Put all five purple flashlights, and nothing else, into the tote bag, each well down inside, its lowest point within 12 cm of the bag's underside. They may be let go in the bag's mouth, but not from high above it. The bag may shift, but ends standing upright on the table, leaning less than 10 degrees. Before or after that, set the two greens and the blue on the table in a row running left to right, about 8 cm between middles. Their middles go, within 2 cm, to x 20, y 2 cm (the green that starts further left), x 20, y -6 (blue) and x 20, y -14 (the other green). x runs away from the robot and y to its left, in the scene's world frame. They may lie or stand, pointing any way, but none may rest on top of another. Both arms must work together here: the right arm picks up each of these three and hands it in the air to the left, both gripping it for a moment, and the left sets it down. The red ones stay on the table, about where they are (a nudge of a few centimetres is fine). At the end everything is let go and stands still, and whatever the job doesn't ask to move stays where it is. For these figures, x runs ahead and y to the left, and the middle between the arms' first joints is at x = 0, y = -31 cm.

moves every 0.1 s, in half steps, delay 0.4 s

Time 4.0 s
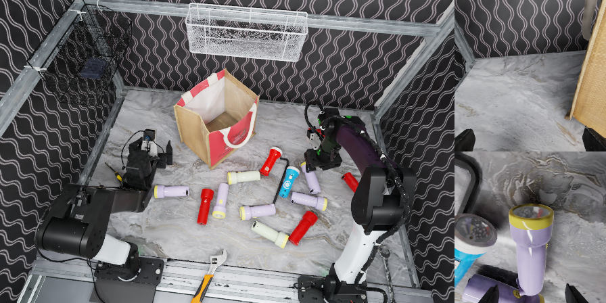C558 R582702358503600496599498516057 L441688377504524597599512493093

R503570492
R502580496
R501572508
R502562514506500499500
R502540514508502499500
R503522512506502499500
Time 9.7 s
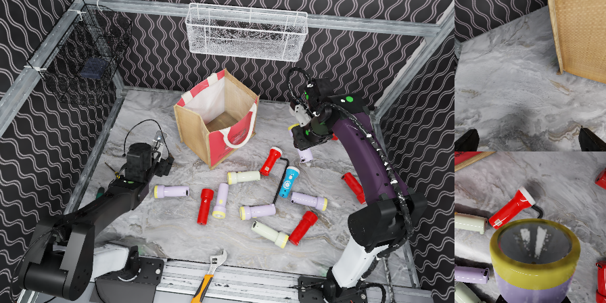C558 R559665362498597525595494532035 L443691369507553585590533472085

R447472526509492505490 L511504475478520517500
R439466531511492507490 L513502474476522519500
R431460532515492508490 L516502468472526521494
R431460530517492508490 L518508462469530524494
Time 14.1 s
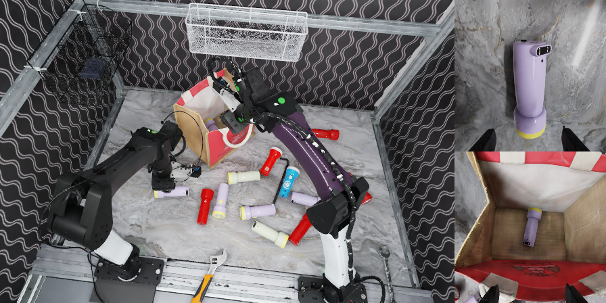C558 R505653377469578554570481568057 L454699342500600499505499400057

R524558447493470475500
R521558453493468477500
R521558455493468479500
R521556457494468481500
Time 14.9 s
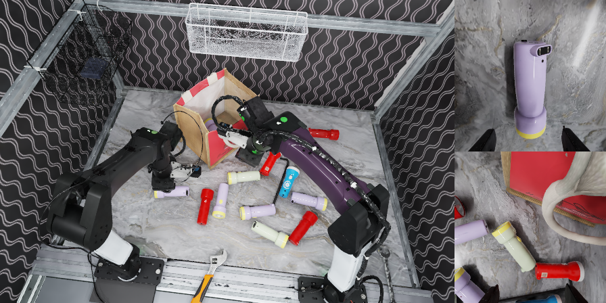C558 R516672358483592534544477587057 L454699342500600499505499400057

R524546447490464485500
R526544445490464485500
R527542438488464485500
R525536439488464487500
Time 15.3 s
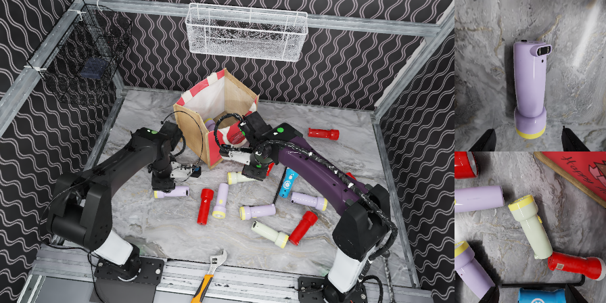C558 R520683349490597524529480594057 L454699342500600499505499400057

R515522458493472493500
R516516464493476495500
R516514464493478495500
R514514464493480495500
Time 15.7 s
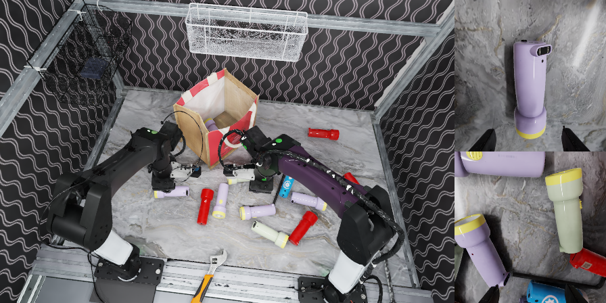C558 R525692340496599514512486598057 L454699342500600499505499400057

R512512464493482495500
R510510469494484497500
R513508470494486497500
R511506475496488496500
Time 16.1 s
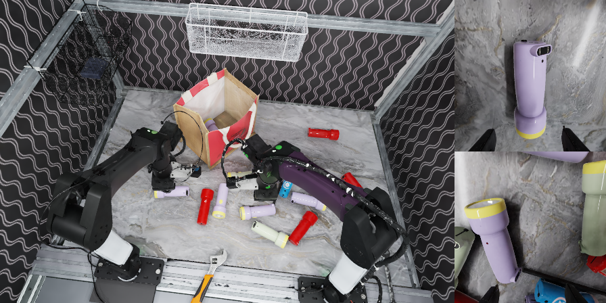C558 R529697333500600509499491600057 L454699342500600499505499400057

R509504475496488498500
R511504475496488496500
R511504475494488497500
R509504477494490497500
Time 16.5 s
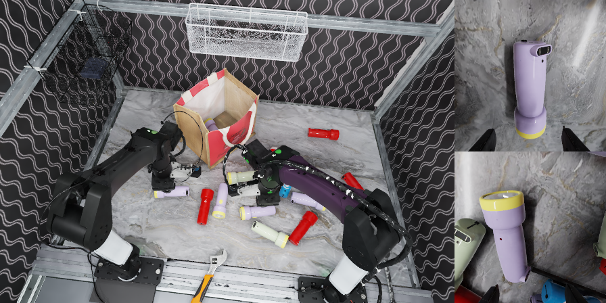C558 R530699330502600506493494600057 L454699342500600499505499400057

R508502479494492499500
R508502479496492498500
R506500481496494498500
R506498483496494498500
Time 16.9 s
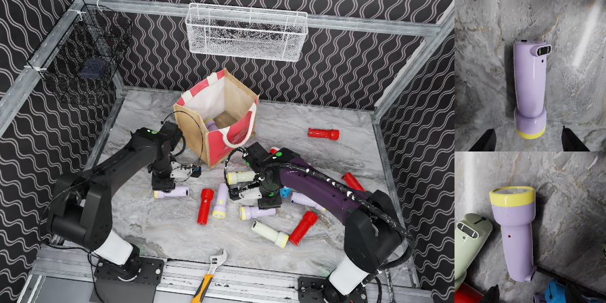C558 R531700328503600505489496599057 L454699342500600499505499400057

R504498485
R504498485
R505498487
R503500490
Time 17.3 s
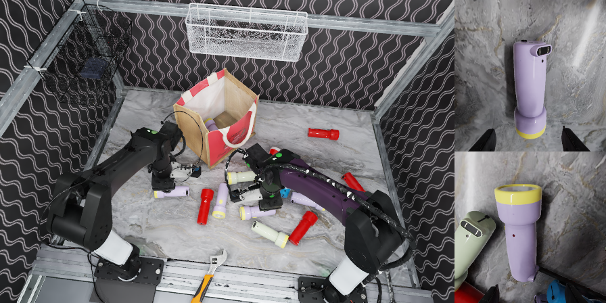C558 R532701327504600504488496599057 L454699342500600499505499400057

R501500494
R502502496
hold
hold
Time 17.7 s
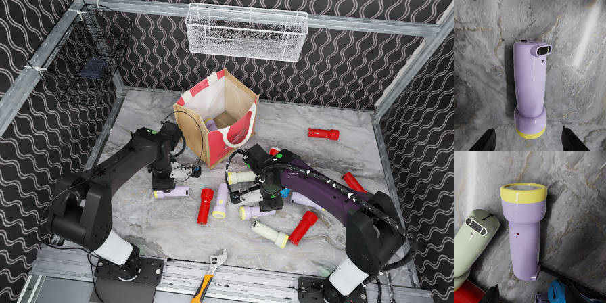C558 R532700326504600504486497599057 L454699342500600499505499400057

hold
hold
R500524500 L504518500
R500550500 L506536501500502500500
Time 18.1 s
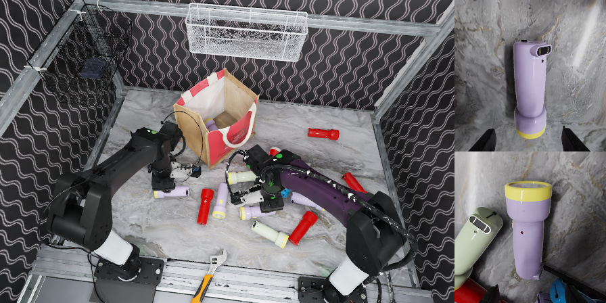C558 R532700325505600503485498599057 L454699342500600499505499400057

R500572504 L508556503
R493580513504502504500 L511564507
R488576520505502505500 L509570511
R486572522505502505500 L507568511
R486550522505502505500 L508558513
R488530520504502504500 L508548513
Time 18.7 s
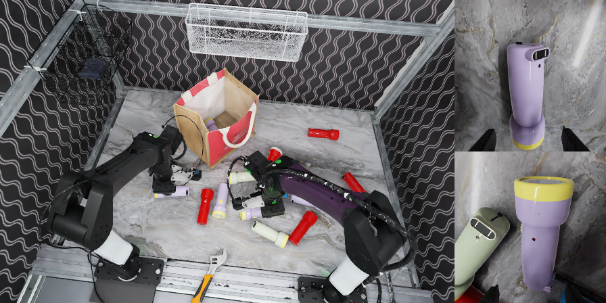C558 R534707323506600501485500599057 L454704341500600498504498400057

R490518517 L508532513
R494516515 L505520511
R497516512502502502460 L505512507
R497516510500502500460 L502510504
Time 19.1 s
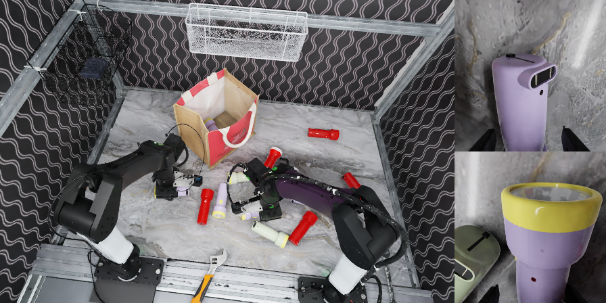C558 R534715323505600501485500599057 L454713340499600498503498400057

R497514508500502500473 L502510500496500502460
R499512506500500500477 L502512500496500502460
R497512506500500500477 L502510500498500502474
R497512506500500500477 L502508500498500502477
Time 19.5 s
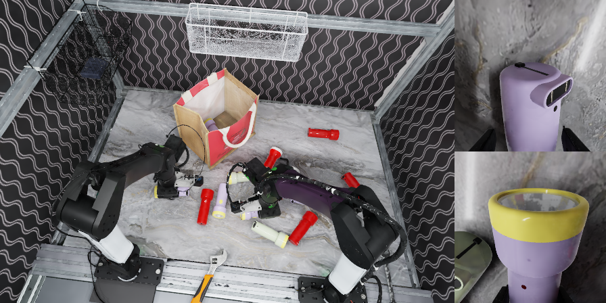C558 R533716324504600503485498599039 L455715342500600500503500400057

R498482504 L500508500498500502477
R498452504 L500508500498500500477
R499450506 L500508498
R498416504 L500478498
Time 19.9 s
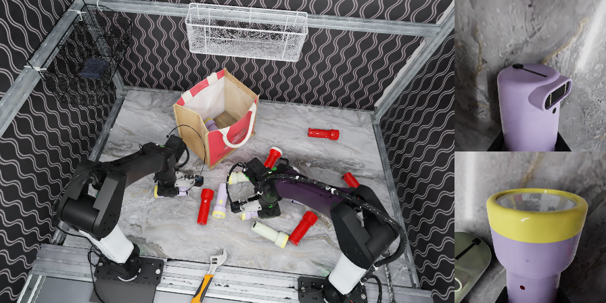C558 R533716324504600503485498599036 L455716342500600500503500400036

R504392498 L500446498
R505404493 L500432500
R509426491 L502426502
R512456484 L500432498
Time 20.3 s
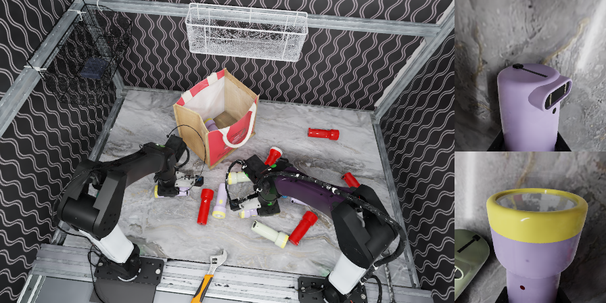C558 R532713325504600503485498599036 L455716342500600500503500400036

R513472486 L497442492
R507472491 L497450492
R504472496 L498452496
R502474498 L500454498
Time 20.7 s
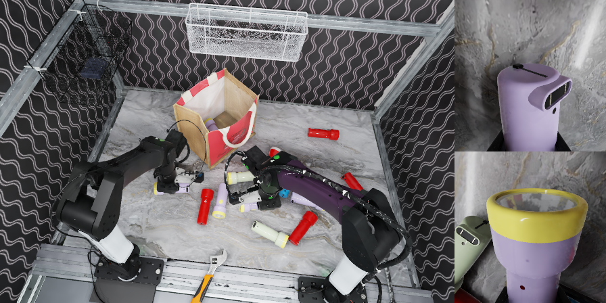C558 R531703327503600504485497599036 L456711343499600498503498400036

R500478502 L500452500
R498488502 L500452500
L500458502
L500464502
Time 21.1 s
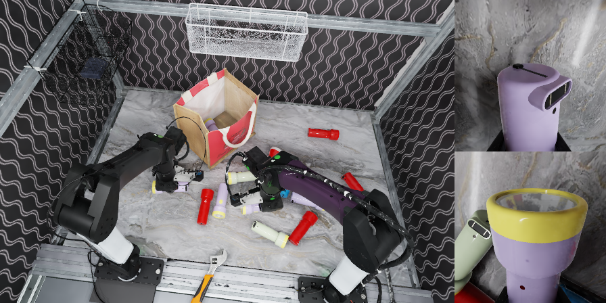C558 R532702325505600501485499599036 L455706342499600497503497400036

L500470500
L500470500
L500470502506500497490
L500474504
